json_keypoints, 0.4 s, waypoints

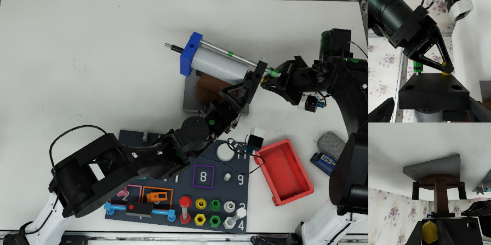R 404 -235 123, 28 65 -71, -91 41 1, 17. L 356 -171 153, 71 -70 3, 3 -2 -100, 89. Camera -23 -23 990, 34 0 -94, 1 -100 1
{"right": {"points": [369.6, -312.9, 207.6, 420.4, -242.5, 122.7, 386.9, -227.4, 123.2]}, "left": {"points": [270.5, -86.6, 148.6, 357.3, -171.9, 97.9, 354.5, -169.5, 207.4]}}

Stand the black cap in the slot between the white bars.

{"right": {"points": [368.6, -313.3, 206.6, 412.5, -239.1, 122.5, 394.3, -230.8, 122.7]}, "left": {"points": [276.3, -91.0, 143.5, 362.0, -175.3, 89.0, 360.9, -175.7, 199.0]}}
